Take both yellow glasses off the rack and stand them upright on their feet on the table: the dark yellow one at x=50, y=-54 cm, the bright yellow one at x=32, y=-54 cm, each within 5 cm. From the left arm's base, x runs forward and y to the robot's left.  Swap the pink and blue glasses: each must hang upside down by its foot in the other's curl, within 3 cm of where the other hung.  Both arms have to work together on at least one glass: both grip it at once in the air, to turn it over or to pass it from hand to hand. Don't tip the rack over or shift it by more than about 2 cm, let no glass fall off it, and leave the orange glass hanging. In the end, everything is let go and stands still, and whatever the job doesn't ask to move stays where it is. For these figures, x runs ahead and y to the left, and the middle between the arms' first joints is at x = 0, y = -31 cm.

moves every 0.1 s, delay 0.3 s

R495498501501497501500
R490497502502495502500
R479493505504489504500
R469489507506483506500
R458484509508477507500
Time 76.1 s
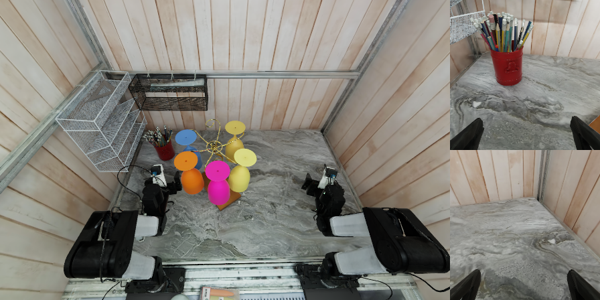C550 R606674354529526592595500470093 L434671357493523597599495508094

R453480510510474508500
R449476511512472509500
R448474512513471509500
R447474512512471509500
R447471513512470508500
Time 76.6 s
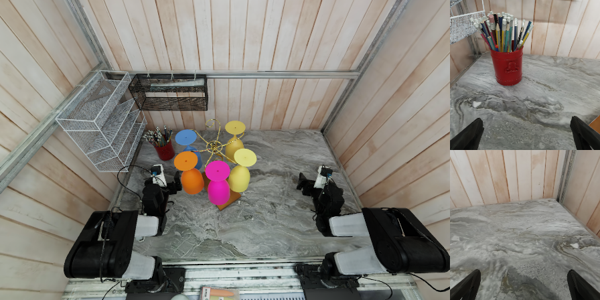C550 R594672357507524597599507491093 L434671357493523597599495508094

R446467514513470508500
R447467513513470508500
R446471510512469507500
R447471508512469507500
R447471507512469506500
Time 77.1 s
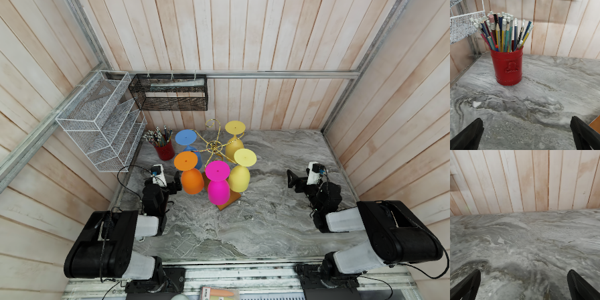C550 R578667361475515596596516523093 L434671357493523597599495508094

R448471506511469505500
R449472504511469505500
R450474503510469504500
R451477501509469503500
R451479500508469502500
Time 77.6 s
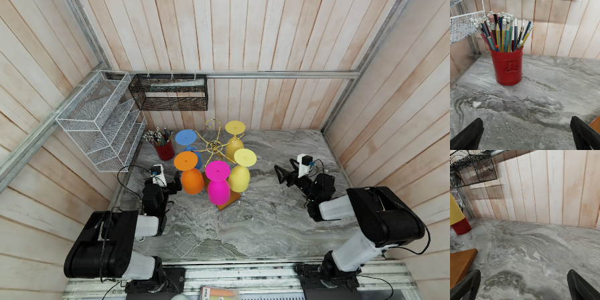C550 R561661366444503583582518554093 L434671357493523597599495508094

R453480499508469502500
R456484498507469501500
R469490496504477500500
R473492494504478500500
R475494494503479499500
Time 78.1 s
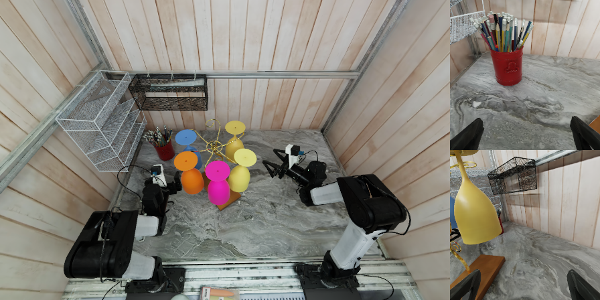C550 R544654370420494559558514580093 L434671357493523597599495508094

R474496497502479499500
R477497496502481499500
R480500495500483499500
R483502495499485498500
R485502496499487498500
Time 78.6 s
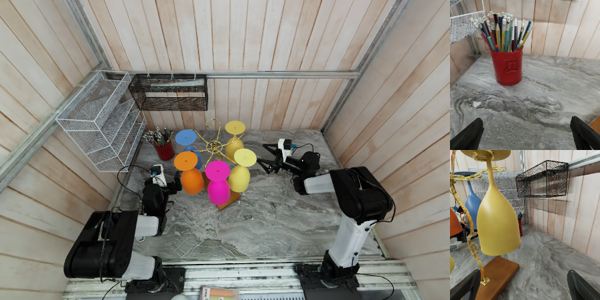C550 R536650371409490540539507592093 L434671357493523597599495508094

R487502497499488499500
R488503498499489499500
R487504498498489498500
R489502497499491498500
R492501497499493499500
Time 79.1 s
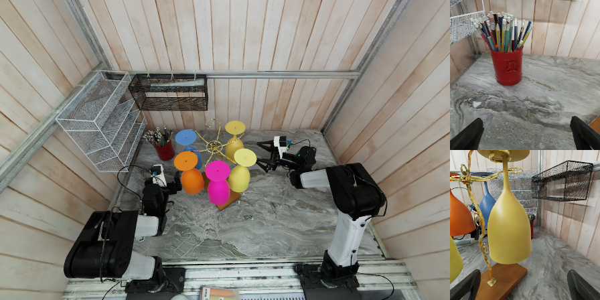C550 R532649371404491527527505596093 L434671357493523597599495508094

R495504498498495499500
R496506499497496499500
R496504500497497499500
R497503500497497499500
R497504500497497499500
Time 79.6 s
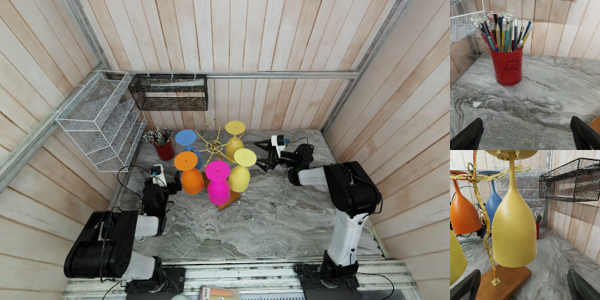C550 R530649370403491521521504598093 L434671357493523597599495508094

R497503500498498500500
R497503500498498500500
R497503500
R497503500
R497503500
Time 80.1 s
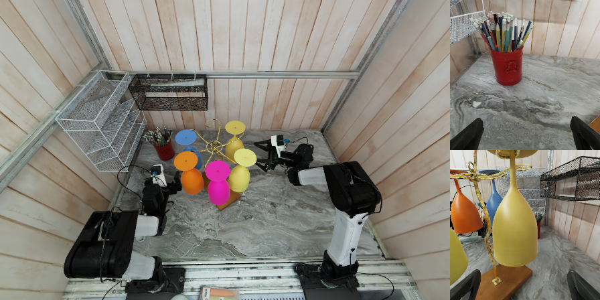C550 R530649370403491521520504598093 L434671357493523597599495508094

R497503500
R497502500
R498500500
hold
hold
hold
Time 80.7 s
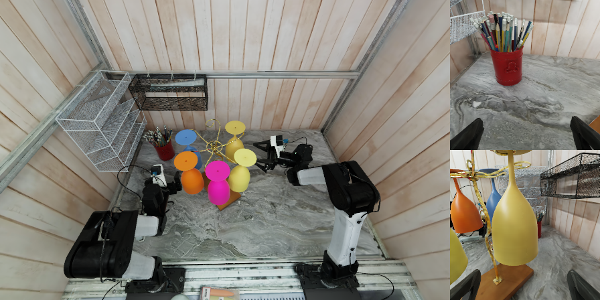C550 R529650370402492520519506598093 L434671357493523597599495508094

hold
R492501500500498499500
R484502500501497499500
R473504499501494499500
R466507498501493499500
R467507500500494499500
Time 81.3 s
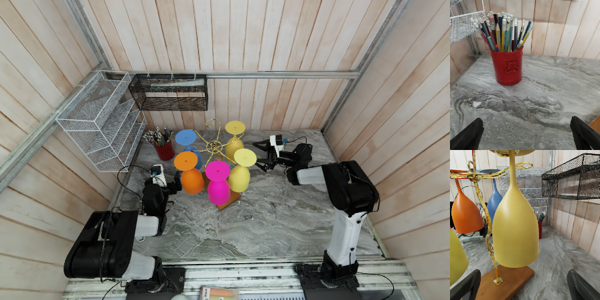C550 R527649370402491518517505598093 L434671357493523597599495508094

R471506501500495499500
R475504502500496499500
R478503503500496499500
R485504502
R487504502499498499500
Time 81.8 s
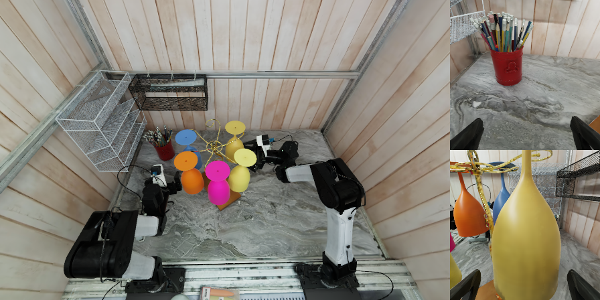C550 R514650369401491507506503600093 L434671357493523597599495508094

R488504502499498499500
R489503503
R493503501
R497503501
R500503502
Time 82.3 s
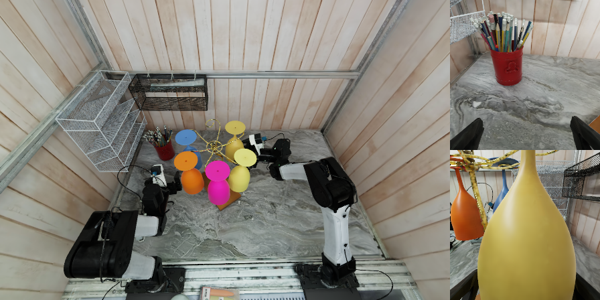C550 R508650369400491502502503600093 L434671357493523597599495508094

R500503502
R500503502499501499495
R500502502500501499495
R500502502500501499491
R500502502500501500491
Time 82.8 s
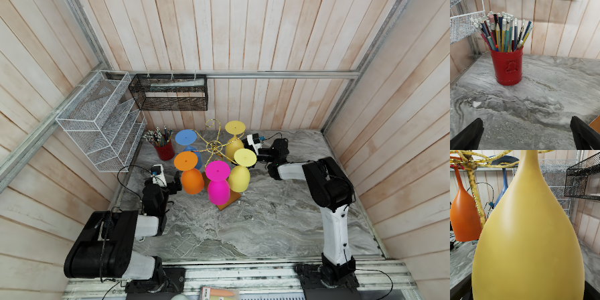C550 R507650369400492501501504600091 L434671357493523597599495508094

R500501502500501500491
R500501502500501500491
R500501501500501500495
R500501502500501500495
R502493499500501500495
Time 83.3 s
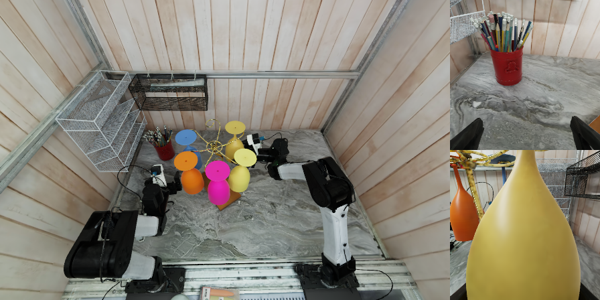C550 R507651369400492502501504600081 L434671357493523597599495508094

R503484496500501500506
R503485496
R503485496
R503485496
R503485496
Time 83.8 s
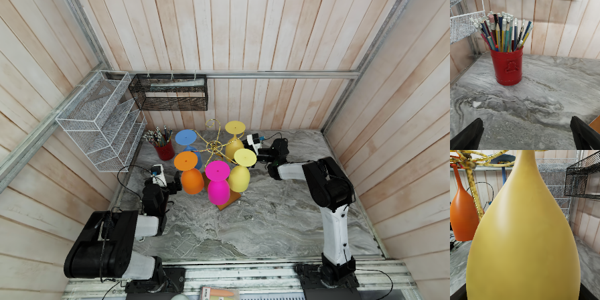C550 R507651369400492501501505600081 L434671357493523597599495508094

R503485497
R503485497
R503486498
R503489498
R502491498
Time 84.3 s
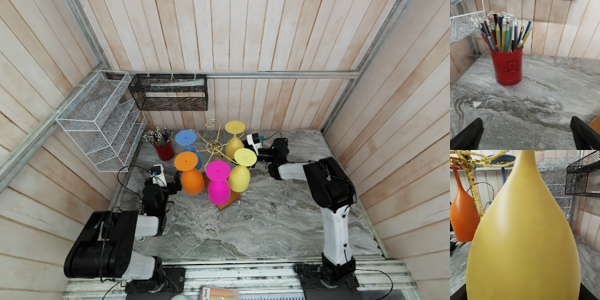C550 R507650368400493501501506600081 L434671357493523597599495508094

R502490499
R502490499
R502490499
R502489499
R502489499
R502489499
R502489499
R502489499
R502490499
R502494500
R501498501
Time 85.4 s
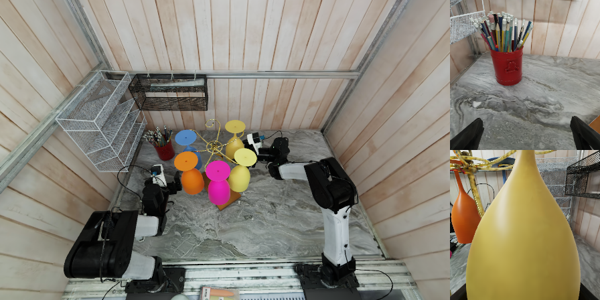C550 R507648368400493501501506600081 L434671357493523597599495508094

R501501502
R501502502
R501502502
R501502502
R501502502
R506502500502501499500
R512501498503500499500
R514500496504500499500
R515498496506500499500
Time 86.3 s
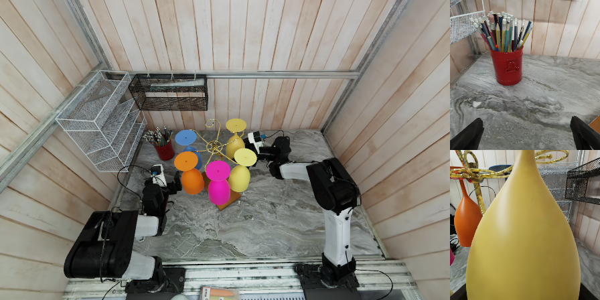C550 R507647368400492501501504600081 L434671357493523597599495508094

R512499493505499498500
R509501490505498498500
R505502491503497498500
R501502492503497498500
R499501493502497499500
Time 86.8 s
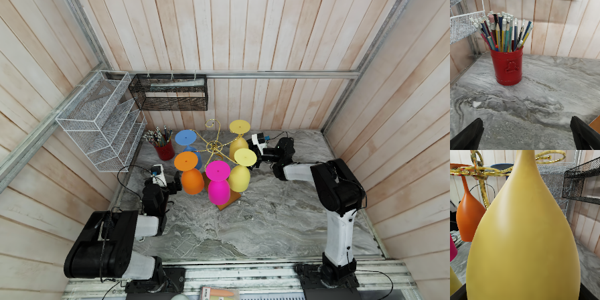C550 R511647366400494503503501600081 L434671357493523597599495508094

R497500491502496499500
R496499490502496499500
R497499493502497499500
R497498495502497500500
R497499496
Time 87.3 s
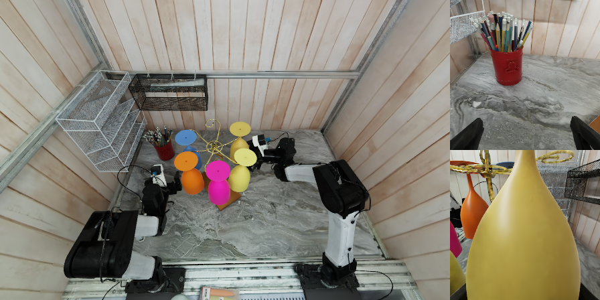C550 R512647365400495503503500600081 L434671357493523597599495508094

R498500496
R498500497
R498500497
R498500497
R498500497
R498500496
R498500497
R498500498
R499500498
R499500499
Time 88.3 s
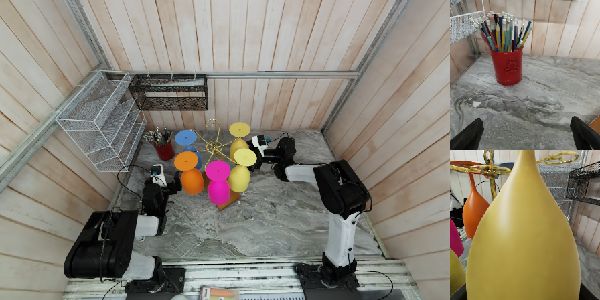C550 R511647364400495501501499600081 L434671357493523597599495508094

hold
R494507499500497498500
R489514499500496497500
R485513500501495497500
R484512501501495497500
R486514504500496496500
R487517505499497496500
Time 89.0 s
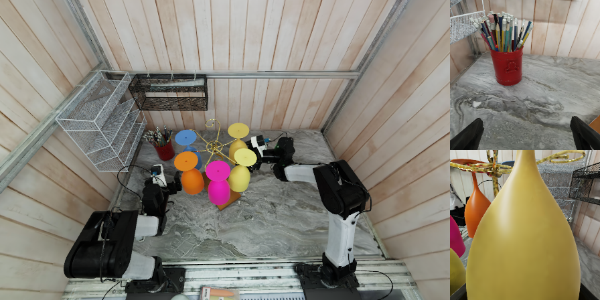C550 R509646363400496499499497600081 L434671357493523597599495508094

R487518508498497496500
R486518509498498497500
R486517513497499497500
R487516515497500497500
R488515519498501498500
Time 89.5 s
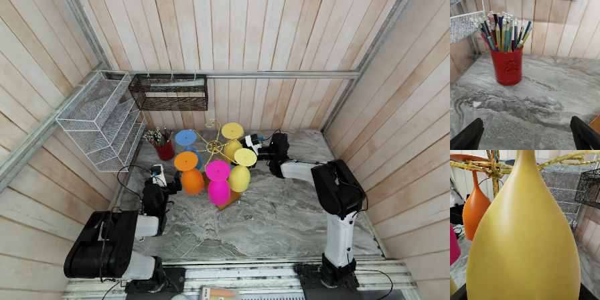C550 R504646364400498495495493600081 L434671357493523597599495508094

R490515521498502498500
R494516522498502498500
R497516521497503498500
R500515520497503499500
R501509511498502499500
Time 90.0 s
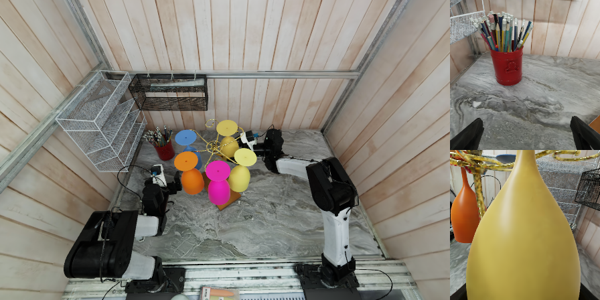C550 R501646369400498494494491599081 L434671357493523597599495508094

R500503504499500500500
R500503502
R500503503
R501503504
R501504504
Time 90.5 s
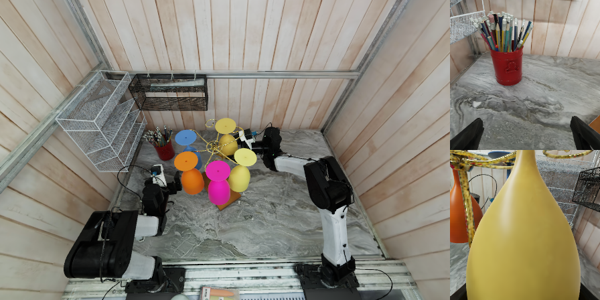C550 R500646371400498494494491599081 L434671357493523597599495508094

R501503504
R501503504
R501504504
R501504504
R501504504
R502504505
R502503505
R501503504
R500503503
R500503503
R500504503
R501503504
R501503504
R500503503
R500503503
R500503503
R501504504
R501504504
R500503503
R500503503
R500503503
R503509514497503499500
R506515526496505499500
R514514533497507500500
R521515534497508500500
R529509527498509499500
R532501520500509498500
R536498518500510497500
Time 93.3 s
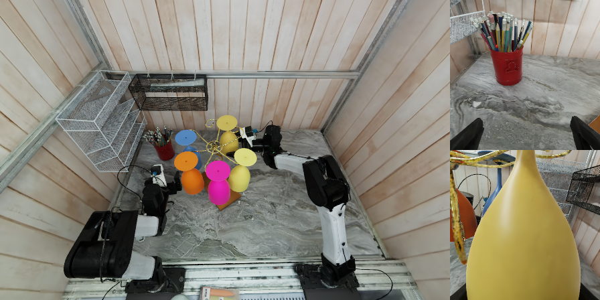C550 R503647378400498499499492600081 L434671357493523597599495508094

R540496518500512495500
R535493514500510495500
R533490511495510495500
R532492508489508496500
R528497505481507497500
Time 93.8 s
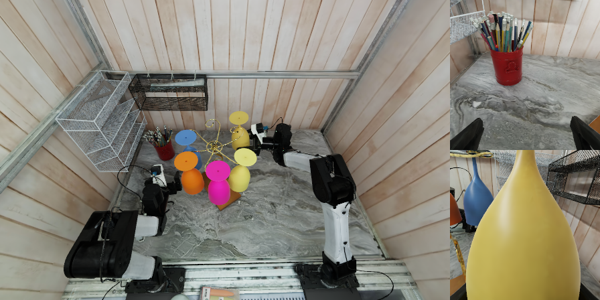C550 R517649387401501513512493599081 L434671357493523597599495508094

R524499502476505498500
R520500500473504500500
R516498498471503501500
R514494496471502502500
R513490496472502503500
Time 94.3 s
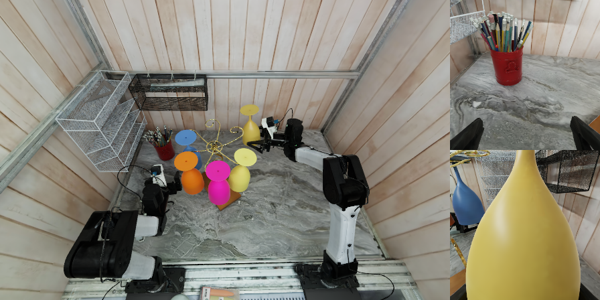C550 R528649390402508520521512597081 L434671357493523597599495508094

R513487495473502503500
R513485495474501504500
R513485494473501504500
R513485494473501504500
R512486492473500505500
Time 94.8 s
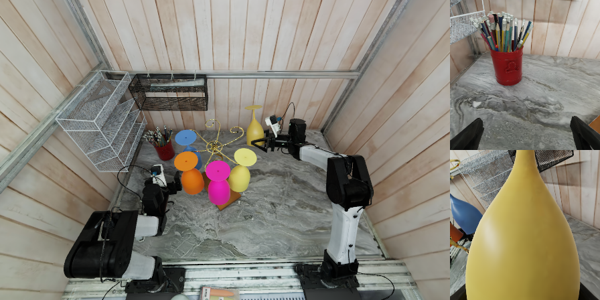C550 R532652391403514522526545585081 L434671357493523597599495508094

R512486491473500505500
R511485491473500506500
R511484491473500506500
R511484490474500506500
R512484490474500506500
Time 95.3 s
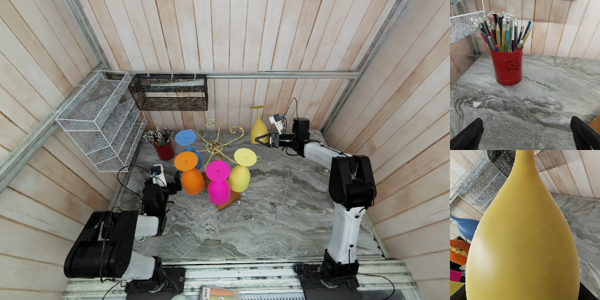C550 R537653391404518523529573562081 L434671357493523597599495508094

R512486490473500507500
R511486490473500507500
R511487490473500507500
R510488490473500508500
R510490490472501508500
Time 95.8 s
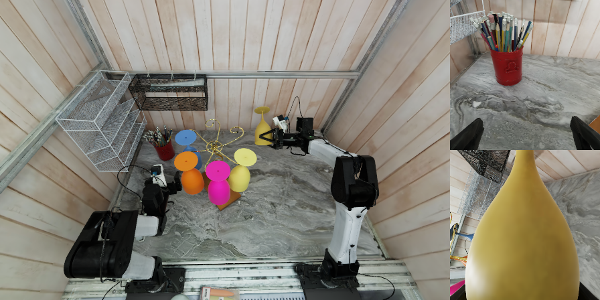C550 R542652391405521522528590533081 L434671357493523597599495508094

R511493490472501508500
R511493491472501508500
R511492492472501509500
R510495492471501509500
R510498492470501509500
